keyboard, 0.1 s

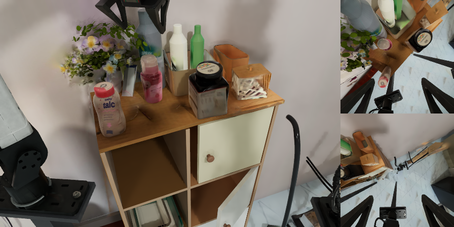R 402 91 463, 5 89 45, 99 0 -12, 94. L -69 152 516, 16 95 26, 87 -2 -49, 94. Camera 410, -4 60 80, 100 6 0

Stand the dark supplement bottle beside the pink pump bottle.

L> d22 f12 w3 k1 e3 j1
